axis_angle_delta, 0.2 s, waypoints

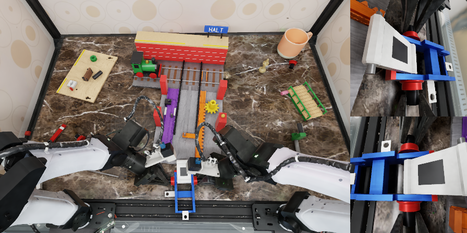R 105 -62 23, -18 59 -78, 98 4 -19, 16. L 102 57 24, -35 -72 -60, -84 -4 54, 15. Camera -3 5 702, 43 3 -90, 1 -100 -3

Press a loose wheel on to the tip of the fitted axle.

right position: 0.0 -1.6 0.4; rotation: 0.89 -0.10 0.44 2.3; gripper: 0.0
left position: 0.2 -1.8 0.2; rotation: -0.82 -0.10 -0.56 1.7; gripper: 0.0
